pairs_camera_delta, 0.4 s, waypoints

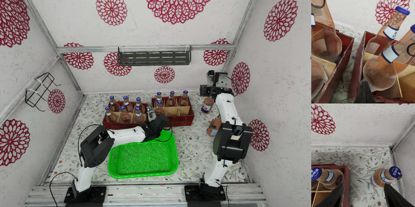R 316 -88 873, -1 -19 98, 100 -4 0, 63. L -9 81 898, -3 -41 91, 95 -29 -11, 0. Camera 865, -1 -67 -74

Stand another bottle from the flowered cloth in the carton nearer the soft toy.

R: position x=+38 y=+19 z=+12 rotation rx=-5.1 ry=+5.7 rz=+8.2 grip=+1 | L: position x=-1 y=+15 z=+11 rotation rx=-2.9 ry=-1.1 rz=+2.4
